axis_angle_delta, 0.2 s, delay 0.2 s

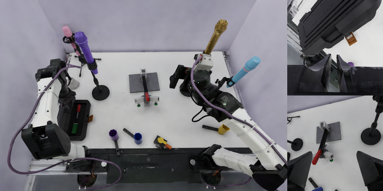R 289 -149 335, 91 16 -37, 4 -95 -31, 92. L 239 380 203, 10 31 -95, 75 -65 -13, 14. Camera -157 12 948, 51 1 -86, -1 -100 -1

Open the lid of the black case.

right position: 0.0 0.0 0.0
left position: 0.8 0.6 -0.2; rotation: 0.56 -0.07 -0.83 24.7; gripper: 1.4
